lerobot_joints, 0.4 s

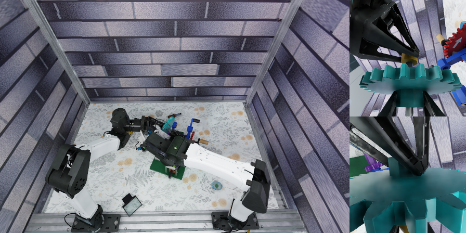R joints 63 94 89 -60 55 -7, 288 -51 277, 83 -17 -53, 41 -47 78, 26. L joints -20 100 59 48 73 102, 331 11 284, -6 -100 3, 32 -5 -95, 36. Camera -115 -36 903, 63 -1 -78, -2 -100 0
{"right_j1.pos": 62.7, "right_j2.pos": 93.8, "right_j3.pos": 88.8, "right_j4.pos": -60.1, "right_j5.pos": 54.7, "right_j6.pos": -7.2, "right_grip.pos": 27, "left_j1.pos": -20.1, "left_j2.pos": 100.1, "left_j3.pos": 58.7, "left_j4.pos": 48.1, "left_j5.pos": 72.7, "left_j6.pos": 102.4, "left_grip.pos": 38}

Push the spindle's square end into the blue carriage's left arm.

{"right_j1.pos": 66.2, "right_j2.pos": 94.4, "right_j3.pos": 89.5, "right_j4.pos": -61.3, "right_j5.pos": 51.8, "right_j6.pos": -4.6, "right_grip.pos": 0, "left_j1.pos": -20.0, "left_j2.pos": 100.6, "left_j3.pos": 58.9, "left_j4.pos": 48.3, "left_j5.pos": 72.9, "left_j6.pos": 102.3, "left_grip.pos": 0}
